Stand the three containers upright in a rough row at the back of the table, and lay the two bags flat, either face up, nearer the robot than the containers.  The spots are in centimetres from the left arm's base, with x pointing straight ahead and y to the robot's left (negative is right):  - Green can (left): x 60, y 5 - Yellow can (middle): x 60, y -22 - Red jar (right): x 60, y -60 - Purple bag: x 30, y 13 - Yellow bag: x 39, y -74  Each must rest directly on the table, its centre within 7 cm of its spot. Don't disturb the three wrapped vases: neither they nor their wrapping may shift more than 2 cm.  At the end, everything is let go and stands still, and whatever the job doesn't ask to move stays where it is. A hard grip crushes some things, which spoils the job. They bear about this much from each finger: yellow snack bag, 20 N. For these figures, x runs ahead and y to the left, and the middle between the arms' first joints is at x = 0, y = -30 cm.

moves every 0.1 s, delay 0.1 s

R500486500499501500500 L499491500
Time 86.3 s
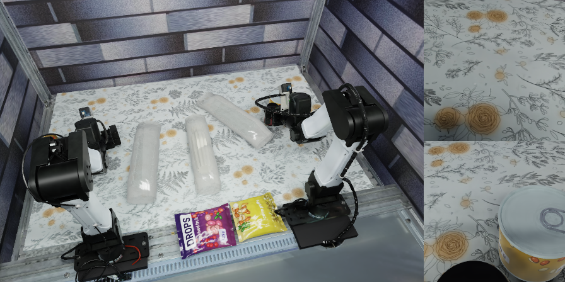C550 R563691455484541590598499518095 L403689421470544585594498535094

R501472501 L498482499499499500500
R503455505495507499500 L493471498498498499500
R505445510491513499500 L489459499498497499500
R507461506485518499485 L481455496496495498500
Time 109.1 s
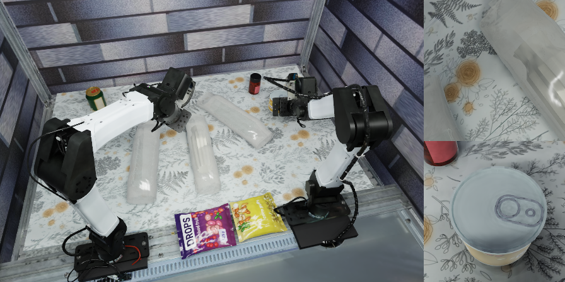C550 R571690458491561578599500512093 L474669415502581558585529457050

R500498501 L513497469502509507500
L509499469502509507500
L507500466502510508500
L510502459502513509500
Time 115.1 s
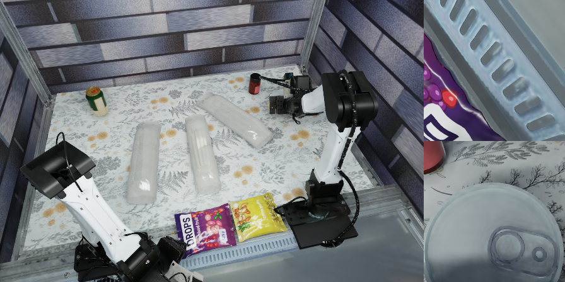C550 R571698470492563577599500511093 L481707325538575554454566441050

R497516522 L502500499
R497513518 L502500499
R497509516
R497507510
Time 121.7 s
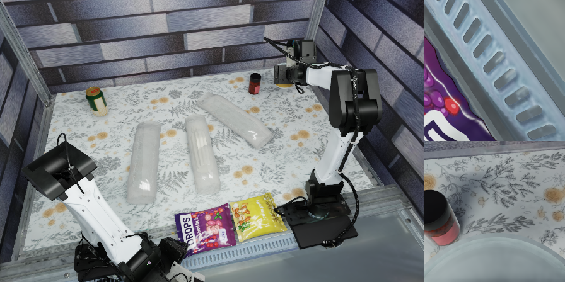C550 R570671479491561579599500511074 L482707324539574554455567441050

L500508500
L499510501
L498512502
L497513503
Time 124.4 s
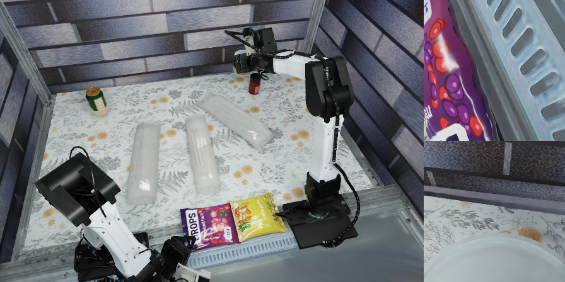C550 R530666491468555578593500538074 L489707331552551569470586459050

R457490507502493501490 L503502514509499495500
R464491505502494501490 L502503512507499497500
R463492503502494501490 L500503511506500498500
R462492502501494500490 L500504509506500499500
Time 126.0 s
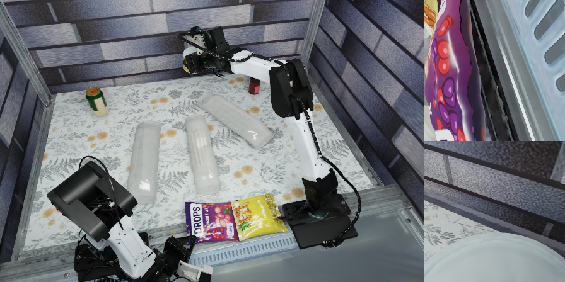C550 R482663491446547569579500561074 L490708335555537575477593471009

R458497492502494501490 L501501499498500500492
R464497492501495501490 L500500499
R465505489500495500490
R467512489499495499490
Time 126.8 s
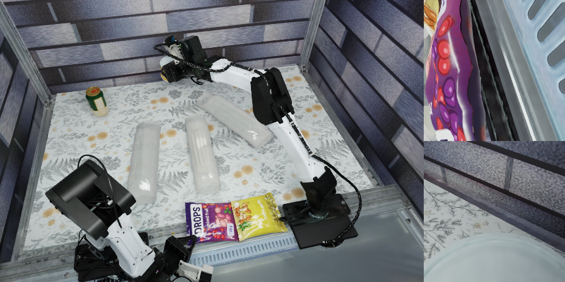C550 R460671485438547563571500570074 L491707335555538574478593469009

R485537494496498495490 L500494500503500499492
R490538496496499495490 L500487500505500498492
R492534497496499496490 L500482500506500497492
R494535498496500496490 L501471500508500494492
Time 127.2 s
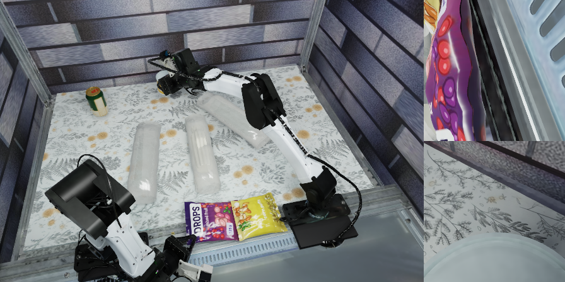C550 R456685483439554558569500572074 L490707336554538575477593470009

R494536498496500496490 L503461499510500491492
R494532497496500496490 L505457499511500489493
R495526497497500497490 L506451501512500488493
R495517497 L505448503513501488494
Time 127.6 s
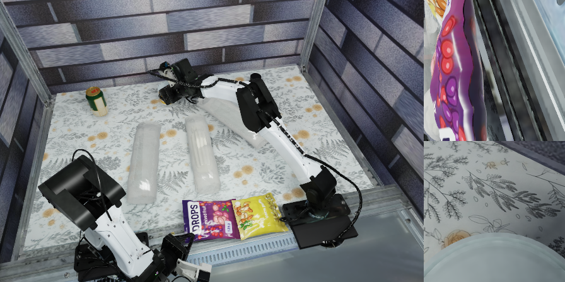C550 R456698483442560555569500572074 L489702335553537576477593471007

R495510498 L506447502513502488494
R495507499 L507451501513502489494
R495508499 L507457500513503490494
R495507498 L507462500512503491494
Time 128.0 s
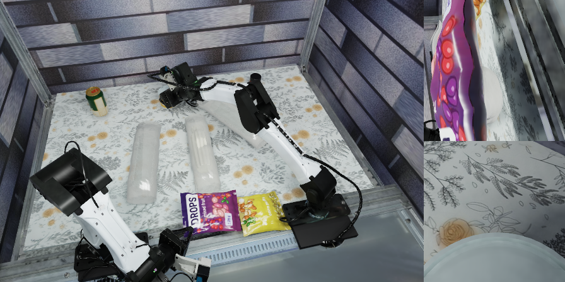C550 R456702483443561555569500572074 L489693336553532578481595474007

R496507498 L507464499511503490494
R496506497 L509466498509503490494
R496507497 L509467497509503490494
R496507497 L509468497509504490494
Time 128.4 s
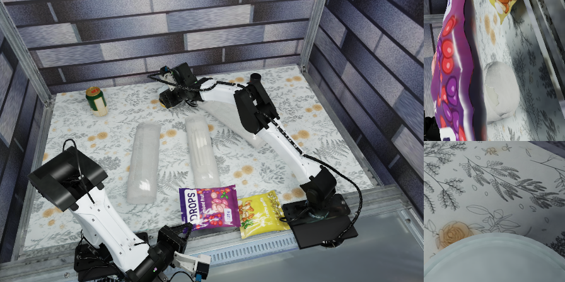C550 R456702483442560555569500572074 L488689337553530579481595477007

R497507497 L509468497509504490494
R497506497 L510470496508504490494
R498503498 L510473496508504490494
L510475495508504491494
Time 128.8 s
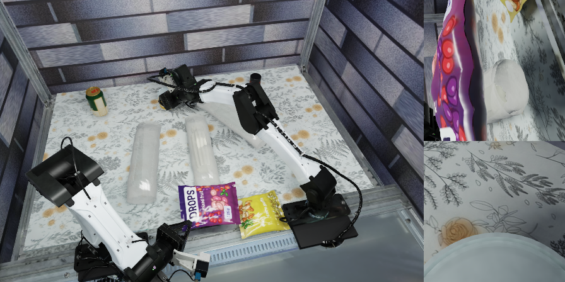C550 R455703482442561555569500573074 L488686337553528580482596478007

L510477496507504491494
L510477495507504491494
L511478495507504490494
L510480496507503491494
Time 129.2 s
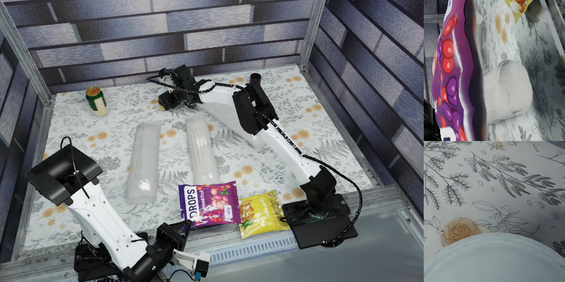C550 R455703482442561555569500573074 L489684337554527580483596479007

L507484498506503493494
L504489499506502495494
L503493500504502497494
L502496500503501499494
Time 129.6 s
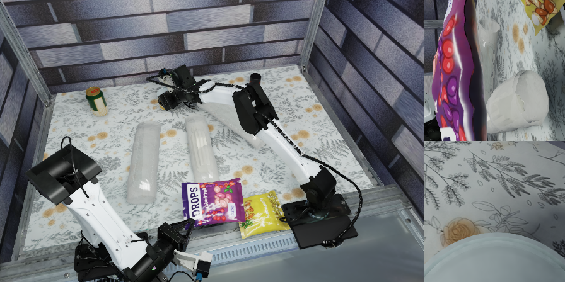C550 R455703482443561555569500572074 L490681336557520579488598483007

hold
hold
hold
hold
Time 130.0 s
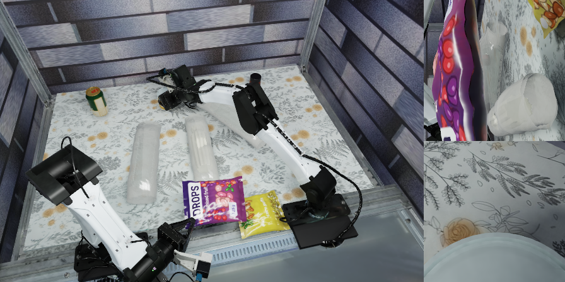C550 R455703482443561555569500572074 L491679336558518579489598486007

hold
R500500500499500499517 L499500510499495500494
R500500500499500499517 L498498519499491500494
R500500501499500499513 L495495532499485500494
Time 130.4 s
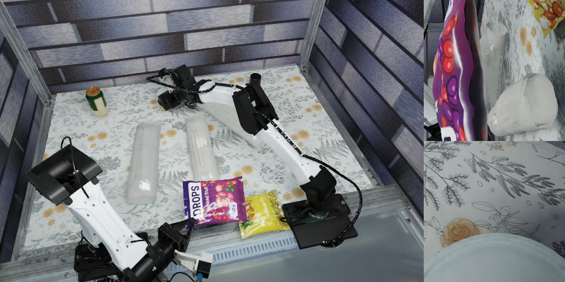C550 R454703482442560555569500572083 L491679337557518580489598486007

R501502500 L492493540499482500494
R502505499 L494496528500487500494
R504493497499500498500 L492497528500487501494
R504479497500500499500 L489498531501486502494
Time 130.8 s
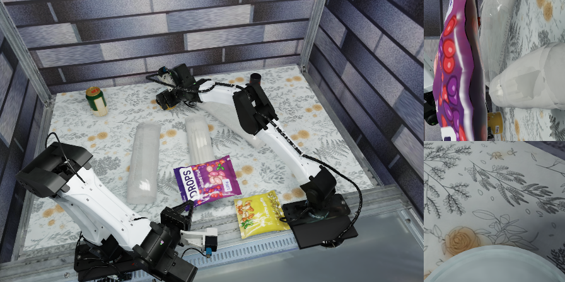C550 R454702483442560555569500572089 L489677348541519589493598483007

R503476498 L490498528500487502494
R503459498502499502500 L488497526500489501494
R502442499503500503500 L489498522500490501494
R502426499505500505500 L487498526500488500494
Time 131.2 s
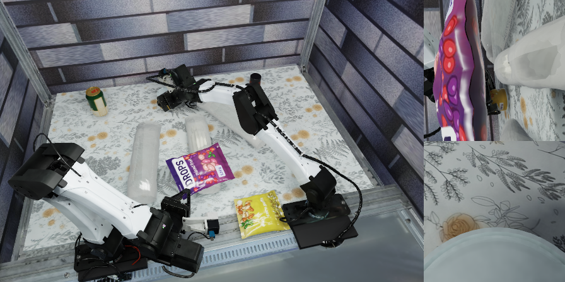C550 R455704481444563554569500572089 L485676357528519594494598483007

R501428500506500506500 L491499519500491500494
R501435500506500506500 L495500510500495500494
R508438500504501504500 L493500512500494500494
R515440499503502502500 L487498519500490499494
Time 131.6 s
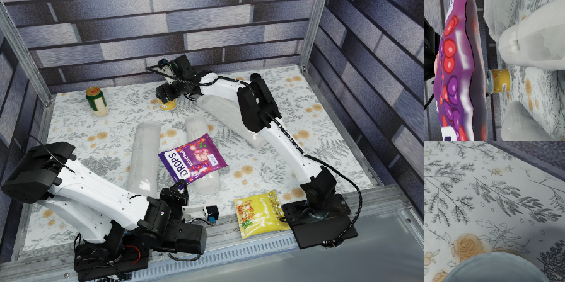C550 R455692482442560555569500572089 L482675363518518597494598482006

R521434499502503502500 L483497526499487499495
R517436500503503503500 L487498519499491498495
R528443500502505502505 L487499517499491499495
R540456501500508500505 L486500518499491499495
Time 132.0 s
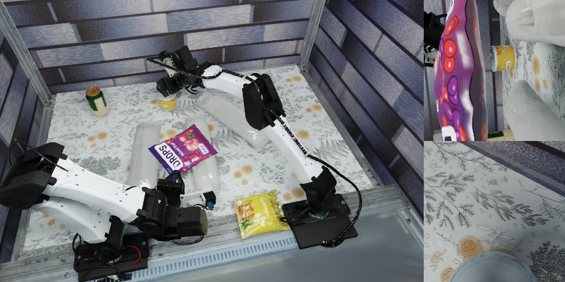C550 R458682481443560556570500571090 L477673370506518598496598482006

R551466500498510498500 L482500523499488499495
R542471500498508498500 L486500517499491498495
R541474496498508498500 L487500516499491497495
R542477490497508497500 L486501516499491497495
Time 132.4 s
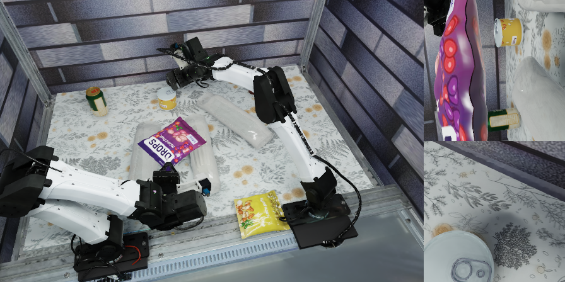C550 R470676482449563559576500565093 L471672376493517598497598483006

R549480485495509496500 L480500520498488497495
R539476488497507497500 L485501515498491496495
R537474484497507498500 L485501514498492496495
R540477479495508497500 L484502515498492495495
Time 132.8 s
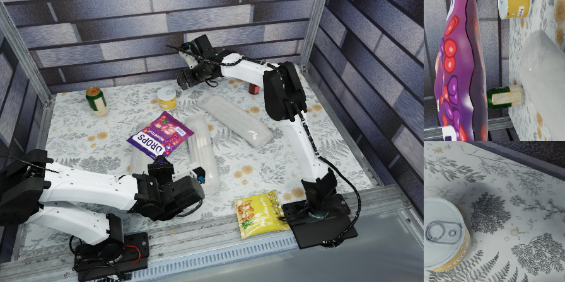C550 R480675479456568559580500560093 L464671381480516597498598483006

R545483470493509495500 L478502518498489495495
R536482475495507497500 L485504513498493495495
R533483471495506497500 L486505512498493495495
R531485466494505497500 L484505512498493495495
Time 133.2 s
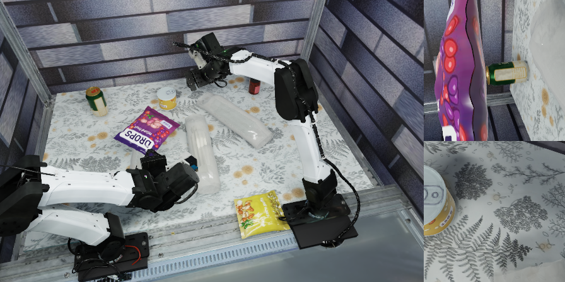C550 R490673472463573557584500555093 L456670386467516593499599483006

R534489458492505495500 L478504515498490494495
R528487466494505496500 L484504512499493494495
R524487464495504496500 L485505511499494494495
R520490458494502496500 L483505511499493493495
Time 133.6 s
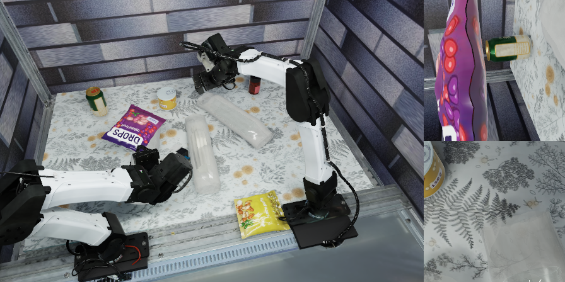C550 R498672464469579553586500550093 L448670389455516588501598483006

R520494448492501495500 L476505512499491493495
R517492457494500496500 L483504510500494493495
R516491457495500497500 L484505509501494493495
R516493455495500496500 L482505509501494493495
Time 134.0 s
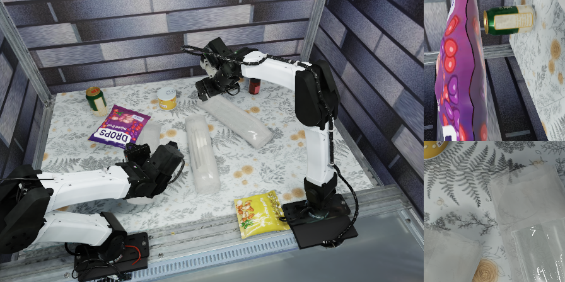C550 R501672453472583548587500550093 L439670392444516581503598482006

R517496448493499495500 L476506510501491493495
R514495457494499496500 L482506509501494493495
R515495457495499497500 L483506508501495493495
R517497455494499496500 L481507507501494493495
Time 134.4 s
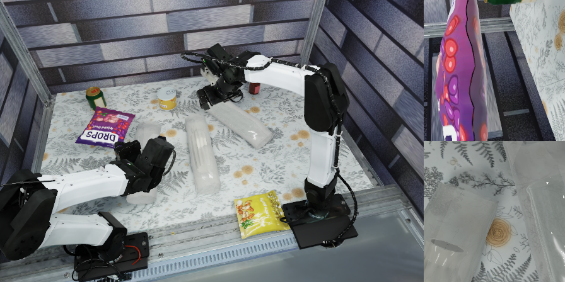C550 R503672441474587543586501552093 L430670393434517573505598483006

R517499447493497495500 L475508507501492493495
R514496457495498496500 L482507506502495493495
R516497457495497496500 L483508505502495493495
R517499456495497496500 L481509505502495493495
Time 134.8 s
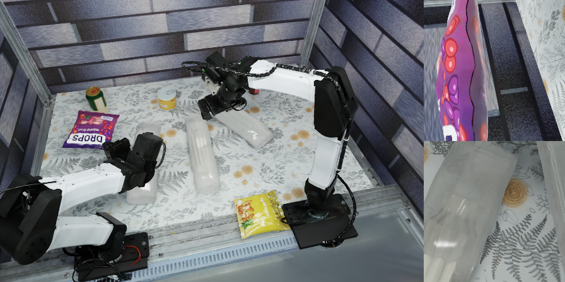C550 R504672428475590537584501554093 L420671392425518564508598483006

R519501449494496495500 L474510504503492493495
R517499458495497496500 L481510505503495494495
R518499458495496496500 L482511504503495494495
R519501457495496495500 L480510503504495494495
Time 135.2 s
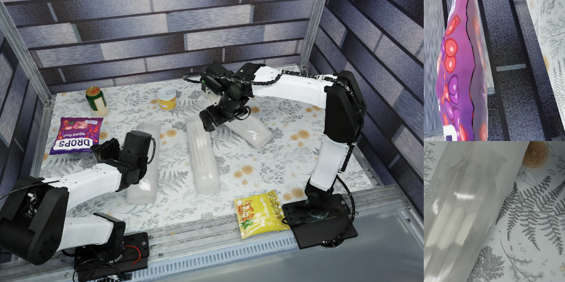C550 R506673416477592532582501558093 L411673391418518554511598483006

R521503449494494494500 L474511501504492494495
R519501458495495495500 L481510502504495494495
R522501459495495495500 L484512503504496494495
R523503458494495495500 L483515502505496493495
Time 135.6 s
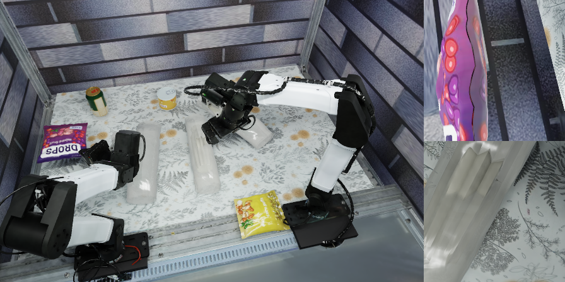C550 R508674405478594526578500563093 L402675388412519543513598484006

R525505450493493494500 L478519499505494493495
R522503459494495495500 L484516501505497493495
R525503460494494495500 L488518503506499493495
R527505459494494494500 L491521505507500493495
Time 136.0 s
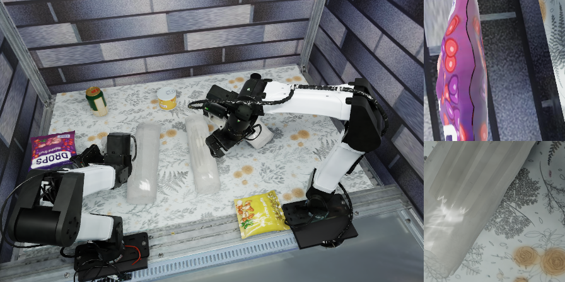C550 R511675393480596521573500568093 L395680384408521533517597483006

R531506453494492493500 L489527504506499493495
R527504462495493494500 L492521505506500493495
R530505464495493494500 L496520508508501492495
R533506463495493494500 L499521510510502492495
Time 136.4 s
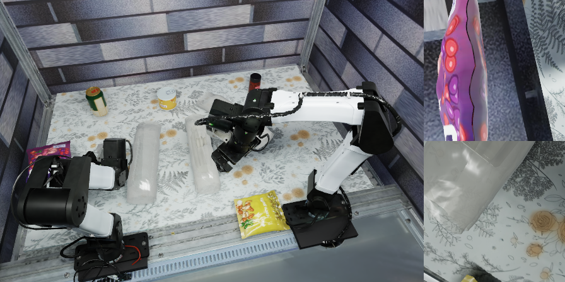C550 R515677381482597516567500574093 L391687382407524526520596481006

R537508456494490493500 L499527509509502492495
R532505465495493494500 L500523508509503492495
R534506468495493493500 L501520509510503492495
R535507471495493492500 L502517511511503492495
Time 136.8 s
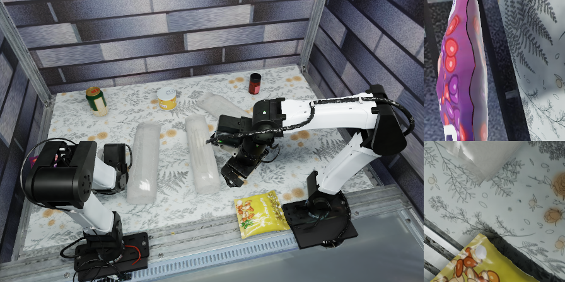C550 R521678370484598511560501580093 L390695381407528525523595479006

R537508470496491492500 L502519511510503492495
R535506475496492493500 L502518509509503493495
R531505481497494494500 L502514509510503493495
R528505485497496494500 L502512509510503493495
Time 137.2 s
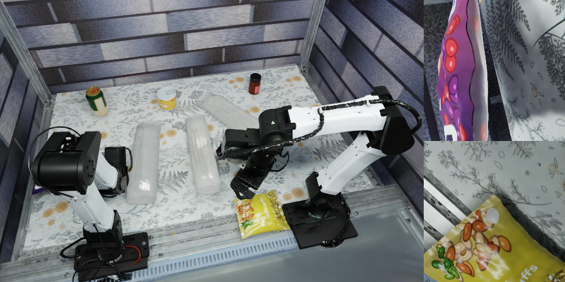C550 R527680362487599507553501585093 L390700382408530525526594480005

R527505487498496494500 L502511509510502493495
R525505489498497494500 L503511509509502494495
R525504491498497495500 L503512508508503494496
R524503492498497495500 L503510509508503494495
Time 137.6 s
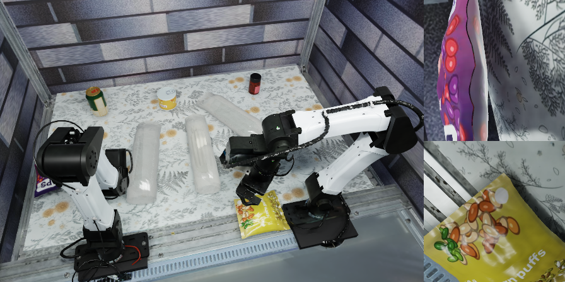C550 R530681358489599505549501587093 L389703382408532525527594481005

R524503492498497495500 L503510509508503494495
R523503492499497495500 L502510508508503494495
R522504494499497495500 L502509508507503494495
R520503497499498495500 L503508507506503494495
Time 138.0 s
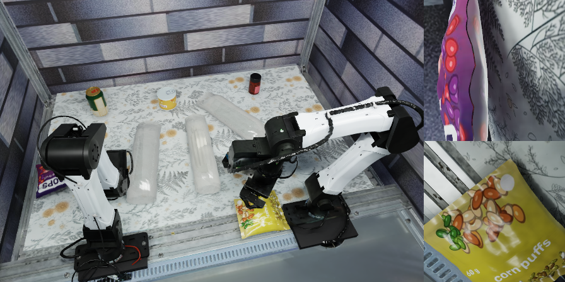C550 R532681356490599503547502588093 L389705382409532525528594483005

R518503499499499496500 L503507506506503494495
R517502499499499496500 L503507506505503494495
R517502499499499496500 L503507506505503494496
R517502500499499496500 L503507506505503495496
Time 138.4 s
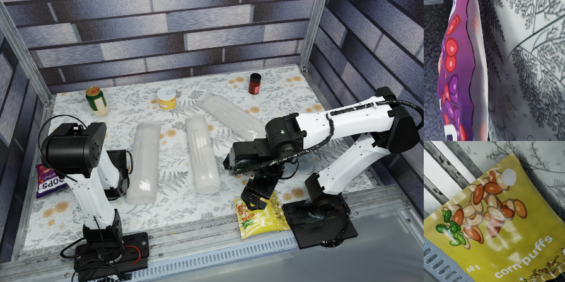C550 R533681356491600503546502589093 L389705382409532525528595484005

R514502500500499497500 L504507506504504495496
R510501500 L504506505502504496496
R505501500 L503505504501503496496
L503505503500503497496
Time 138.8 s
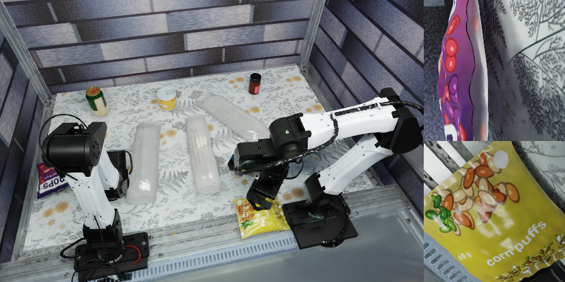C550 R537682356493600503546501589093 L389705383409532527530595488005

L503505502499502498496
L502504501498502498496
L502504500498502499496
L502504500498502499496
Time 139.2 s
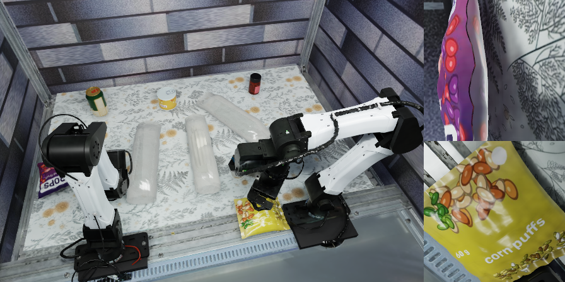C550 R537682356494600503546501589093 L389705384410533528531595490005

L502504500498502499496
L501503500497501499496
L501503500497501499496
L501503500497501499496
L501503500
L501503500
L501503499
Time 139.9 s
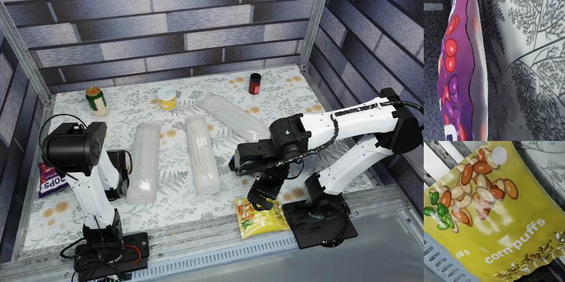C550 R537682356494600503546501589093 L390705384410533528531594490005

R500511500 L508498500497502497496
R501523500 L515493501497502495496
R502535501 L519491500497502493496
R499540501 L519492498496501493496
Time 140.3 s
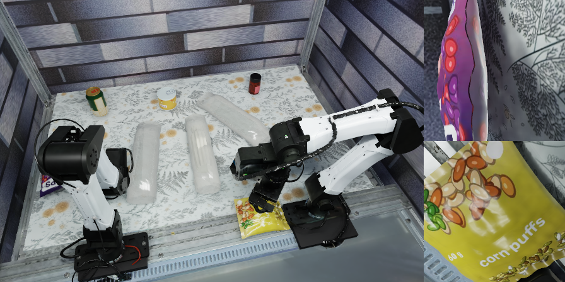C550 R539687356496600503546499589093 L392704385411536529534593487005

R495535500499500503500 L514495495496499495496
R491535500499500505500 L508498493497498497496
R489537500499500505500 L504500493
R490536500499500504500 L501501493
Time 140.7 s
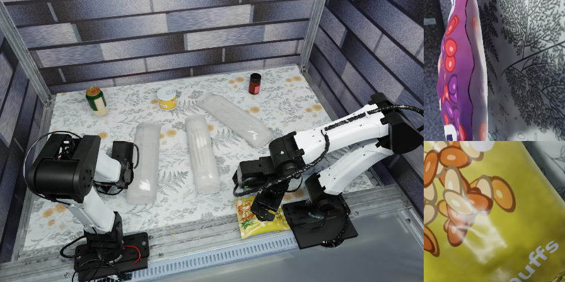C550 R541699356497600503546499589093 L396702386414542530539591485005

R490532500500500503500 L500500495
R488518499499500504500 L500503495498499498530
R491513500 L499506495497499496530
R497509514 L498506497498498496521
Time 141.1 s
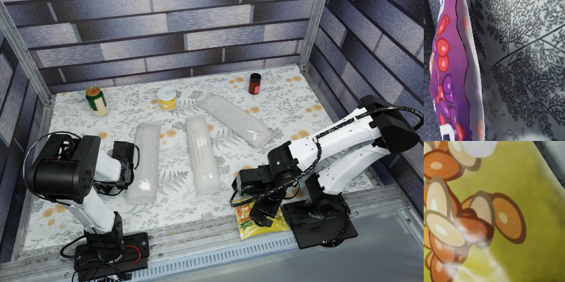C550 R541707356496600503546500589093 L398704384417547529543588480023

R506509527 L495499503503497498500
R514508539 L492492505506495501500
R523509545504498498500 L491488507508495503500
R526509537504495496500 L491486507508495505500
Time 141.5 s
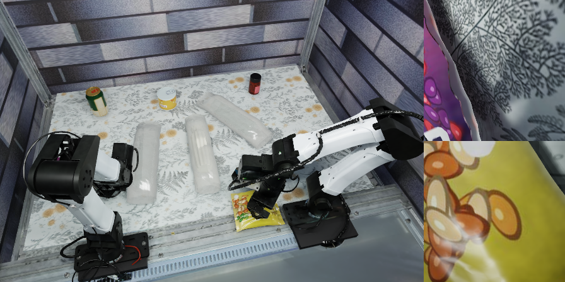C550 R540706363489599500550506587094 L399709383422556527550583473034

R532509534503493493500 L494486499507494502500
R538510535502493492500 L497485491506493499500
R539510532502493491500 L498485487505493498500
R544510530503492490500 L497477483503493498500
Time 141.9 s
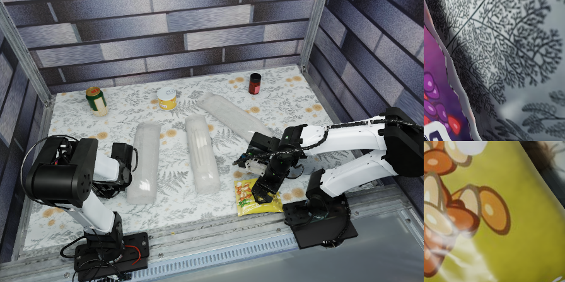C550 R544706375484599501552508585094 L400709381424560526554580474034

R548510528502490489500 L496470481503493497500
R547510524501492488500 L495467484503493498500
R546510520500491488500 L492458490504493500500
R543510517500490489500 L490453493502494502500
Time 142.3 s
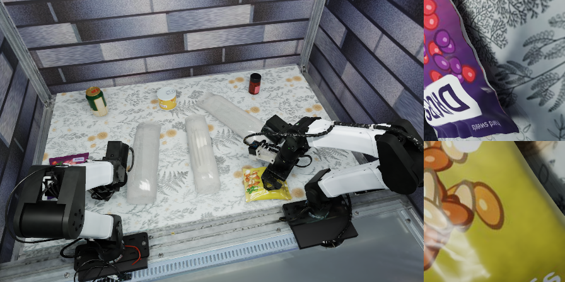C550 R552706386482598504552506585094 L402704375430567523562574474034

R545509519500491489500 L488445496502495503500
R538509514500491488500 L488453498503496505500
R541509517500491488500 L488458498501497505500
R545509521500492488500 L488462496500497506500
